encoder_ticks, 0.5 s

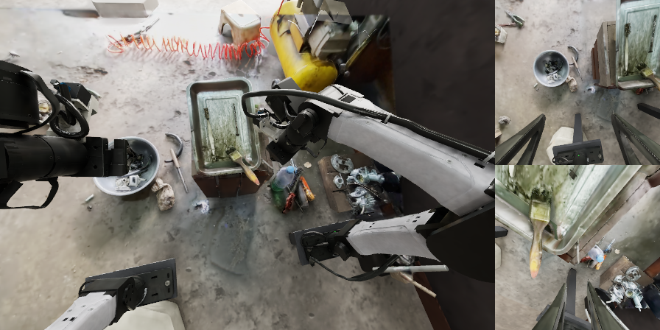R joints 26 94 72 -62 -1 -9, 282 -147 111, 9 8 -99, 58 -81 -1, 26. L joints -8 75 78 -69 1 2, 288 247 229, 40 -7 -91, -18 -98 0, 91. Camera 98 27 598, 32 -16 -94, -19 -98 10
2345,3121,2872,1345,2035,1945,26,1952,2901,2931,1264,2060,2070,91

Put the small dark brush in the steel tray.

2323,3041,2642,1623,2009,1917,26,1952,2901,2931,1263,2060,2070,91
